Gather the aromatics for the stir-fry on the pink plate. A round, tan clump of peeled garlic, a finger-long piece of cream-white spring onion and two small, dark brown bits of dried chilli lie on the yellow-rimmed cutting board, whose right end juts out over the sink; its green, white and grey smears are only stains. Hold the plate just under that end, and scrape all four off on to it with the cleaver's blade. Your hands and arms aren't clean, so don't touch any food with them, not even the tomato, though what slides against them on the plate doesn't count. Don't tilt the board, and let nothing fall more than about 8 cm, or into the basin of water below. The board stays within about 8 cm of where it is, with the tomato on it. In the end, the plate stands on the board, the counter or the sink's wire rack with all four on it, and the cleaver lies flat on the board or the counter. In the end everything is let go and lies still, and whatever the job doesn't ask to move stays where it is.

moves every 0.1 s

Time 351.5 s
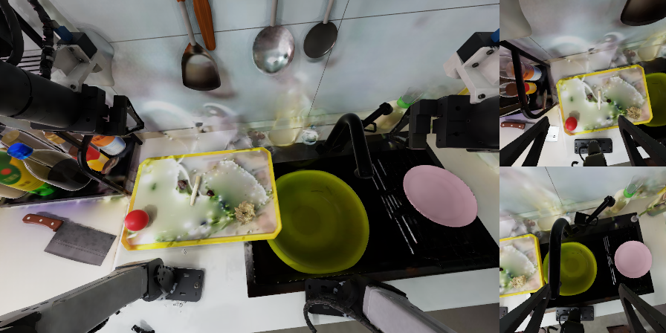C562 R572567298504589546600500492093 L434566309504589545600500491093

R503504498501502502500 L495504497501497500500
R507507496501503504500 L489508495501495501500
R514513493503506507494 L480515488502490502500
R518513491506508509494 L472518482503486503500
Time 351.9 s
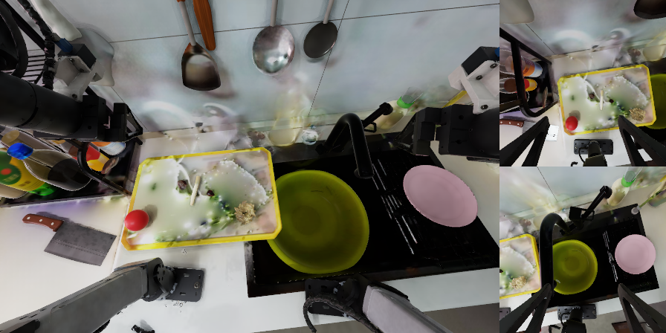C562 R576572295503590543599504485090 L431570307502589545600500496093

R514508494507505507500 L476513484504488502500
R513507496508505507494 L475513485505487503493
R515509497509505508494 L473515486506486503493
R518513494508506510500 L470521483505485503500
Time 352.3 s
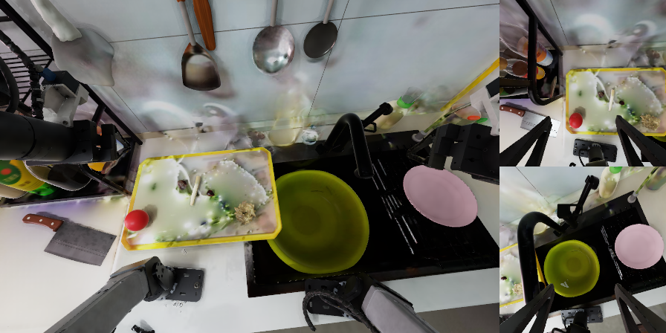C562 R582577291501589546596513474083 L423577301493588547599502511087

R520514492508507511494 L468520482505484503500
R519513494509506510494 L468519483506485503500
R517513494509506510500 L469519484505486503500
R518513494509506510494 L469520483505486503493
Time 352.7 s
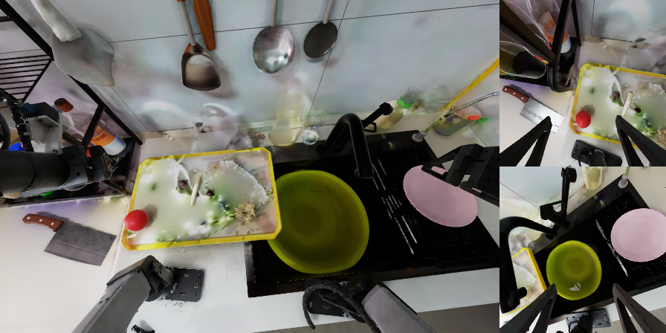C562 R590584286497587549589525461076 L412585294482587547595503530085

R519513494509506510494 L469520484505487504493
R519514495508506510500 L471519484505488504500
R520518495508507511494 L471519486506488504500
R521519494508507512494 L470519487506488504500
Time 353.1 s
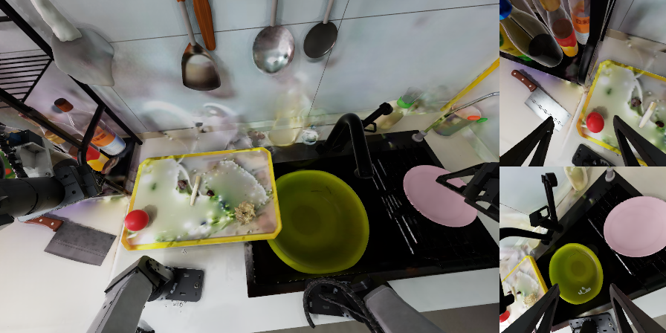C562 R597589282495584553581534453069 L403592288473585545589505545080

R520518494508507511500 L472518488506489504500
R521518494508507511494 L470518490506488504493
R522518493509508511495 L468517492507486505493
R520516494508507510500 L471514495506487505500
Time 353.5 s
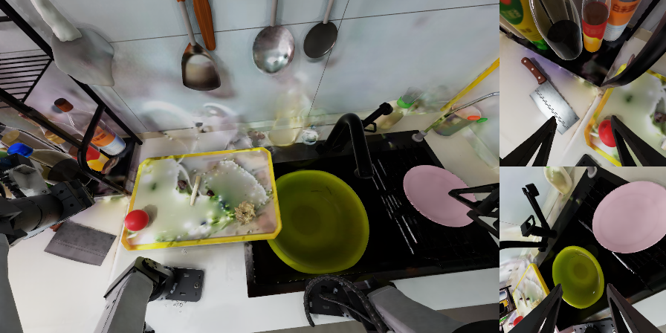C562 R605596277492581558570546445062 L394600282464584541581506559074

R521517492508509511494 L468515497506485504500
R523518492509509512494 L464517498506482504500
R519516493508508510500 L467516498505483503500
R521517492508509511494 L466516497505482504495
